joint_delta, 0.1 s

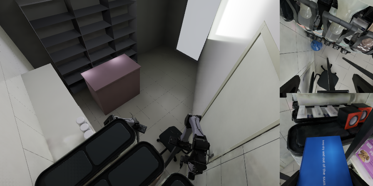R joints -40 135 27 33 -67 -78, 271 -250 134, 68 63 -38, 70 -72 4, 77. L joints 13 78 98 -84 7 11, 278 273 514, 44 -2 -90, -1 -100 1, 92. Camera 554 42 1526, -59 -25 -77, -39 92 0

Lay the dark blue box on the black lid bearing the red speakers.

R594488545511535596497
